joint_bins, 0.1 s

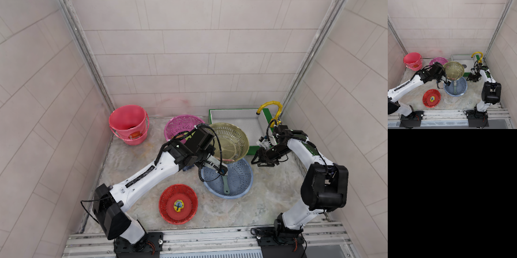R joints -7 95 73 -70 -30 -4, 296 -256 132, 3 49 -87, 6 87 49, 44. L joints -49 88 86 -46 -2 89, 280 -11 259, 46 -48 -75, 50 -56 67, 15. Camera -126 82 909, 65 -3 -76, -4 -100 1

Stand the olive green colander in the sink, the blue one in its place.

127 136 139 132 131 149 121 131 145 146 127 126 128 0
